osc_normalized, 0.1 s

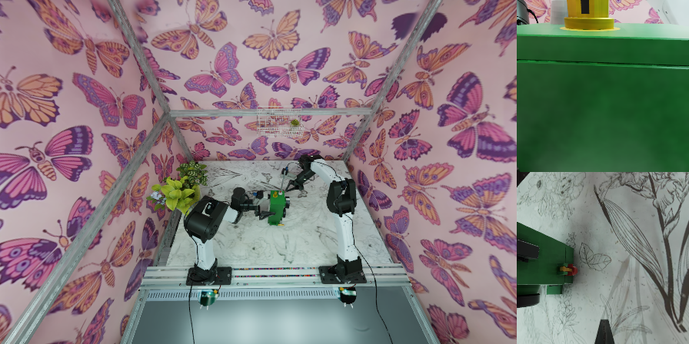R 412 -95 103, -21 65 -73, 93 -9 -35, 0. L 290 5 147, 1 -100 -7, -100 -1 -1, 92. Camera -114 77 889, 65 0 -76, -1 -100 0

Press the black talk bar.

[0.000, 0.000, 0.000, 0.000, 0.000, 0.000, 1.00, 0.001, -0.002, -0.001, 0.000, 0.000, 0.000, -1.00]
